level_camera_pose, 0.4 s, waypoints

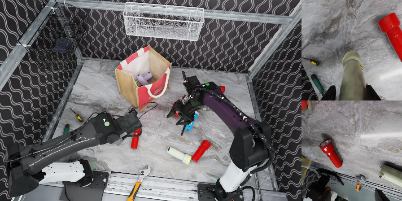R 126 739 356, -53 84 -13, 80 45 -40, 57. L -137 707 292, -15 87 48, 72 43 -55, 40. Camera 884, 2 85 53, 100 -2 0
R531685339447584487580545460057 L466677323485587548572543445040

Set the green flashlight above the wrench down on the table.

R551693347467594501586531460057 L451679325485596524588524459012
